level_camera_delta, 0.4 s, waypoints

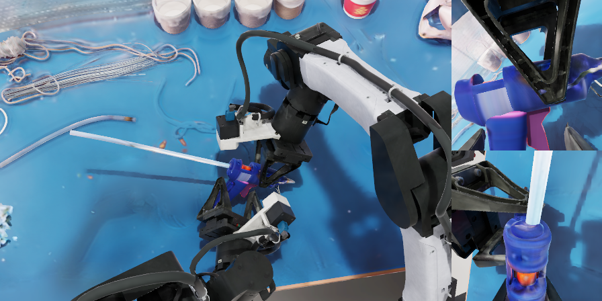R 43 829 279, -41 74 -53, -23 48 85, 25. L 1 848 256, 5 20 98, 73 66 -18, 67. Camera 904, -2 93 36, 100 2 0

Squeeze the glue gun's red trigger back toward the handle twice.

R502502500500499498475 L495499500501498500433
